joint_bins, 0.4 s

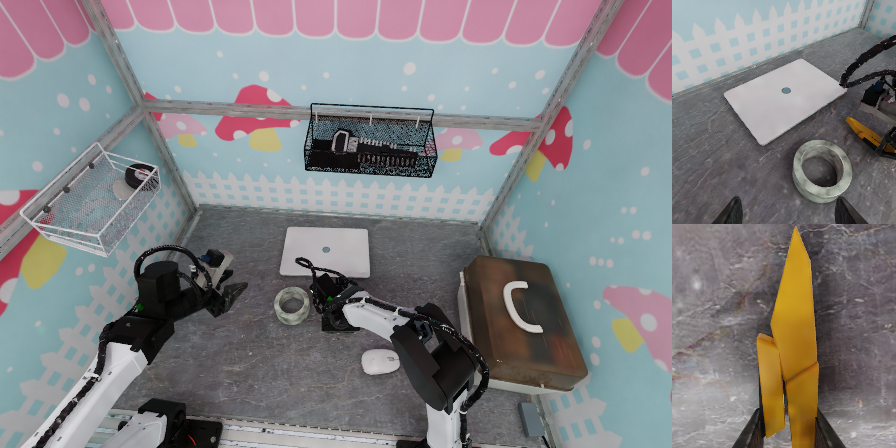R joints 44 110 69 -36 9 37, 302 -53 22, 27 4 -96, 10 -99 -1, 31. L joints -4 52 40 -17 28 14, 299 205 230, 74 -51 -44, -57 -82 0, 54. Camera -74 -62 874, 67 4 -74, 8 -100 1

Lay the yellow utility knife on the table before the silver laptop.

128 127 128 128 127 127 1 128 128 128 128 128 128 140
